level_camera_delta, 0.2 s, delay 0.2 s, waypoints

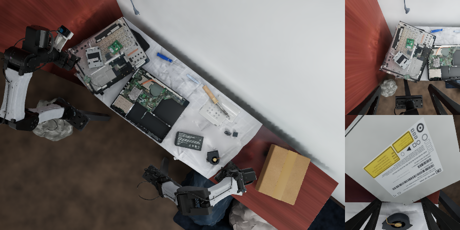R 283 1249 -257, 2 100 -5, -71 -2 -70, 80. L -431 962 300, 26 90 35, 81 0 -59, 95. Camera 1265, 0 100 4, 100 0 0

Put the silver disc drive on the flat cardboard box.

R496497463501484498499 L500500500
